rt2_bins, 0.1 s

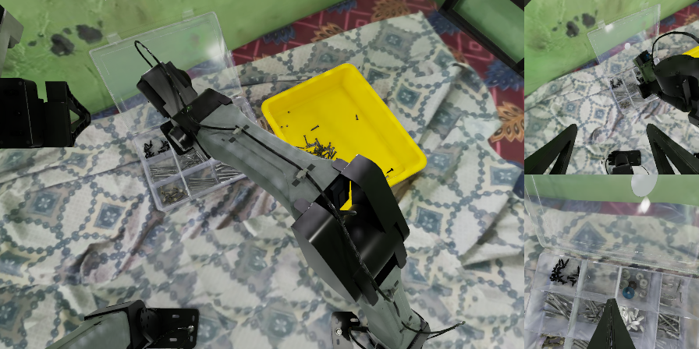R 397 167 82, 44 30 -85, 59 -81 2, 2. L 280 279 317, 49 1 -87, 2 -100 0, 92. Camera 93 1 622, 35 1 -94, 2 -100 -1

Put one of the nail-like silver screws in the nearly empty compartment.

0 129 130 124 128 128 129 255 128 128 128 128 128 128 0
